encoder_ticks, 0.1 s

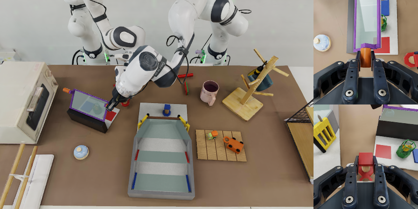R joints 78 -7 -35 -149 -92 131 132, 444 -157 87, 78 -21 -59, -25 -97 2, 29. L joints -56 41 13 -68 -40 123 91, 554 -205 150, -6 -52 -85, -91 38 -17, 20. Camera 1060 -9 886, -58 1 -82, 1 100 1
2933,1964,1644,357,999,3542,3546,29,1413,2513,2197,1271,1590,3446,3088,20

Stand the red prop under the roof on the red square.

2908,1917,1633,318,994,3509,3571,0,1413,2513,2197,1271,1590,3446,3088,0
